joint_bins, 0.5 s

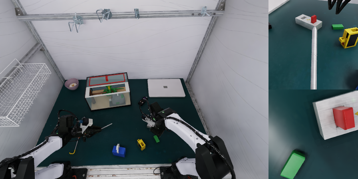R joints 26 76 51 -56 3 -27, 221 -207 82, 17 2 -98, 77 -62 12, 35. L joints -2 65 20 -1 68 42, 213 145 125, 24 -93 -26, -97 -25 0, 16. Camera -129 -75 856, 67 0 -74, -2 -100 -2

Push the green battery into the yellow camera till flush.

148 38 67 139 137 195 98 128 128 128 128 128 128 0
